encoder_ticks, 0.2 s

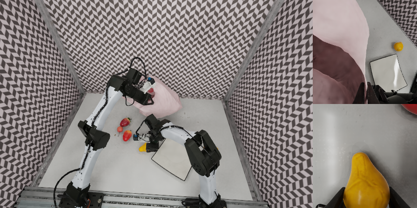R joints 41 114 80 -43 -15 -50, 286 1 40, -1 35 -94, 100 3 0, 59. L joints -27 138 164 -82 28 4, 442 -8 259, 22 -65 -73, -69 -63 36, 3. Camera -116 -48 881, 66 2 -75, 5 -100 2
2510,3341,2956,1557,1876,1483,59,1741,3620,3910,1119,2367,2094,3

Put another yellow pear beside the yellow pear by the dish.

2502,3304,3006,1447,1881,1479,19,1741,3620,3910,1119,2367,2094,0
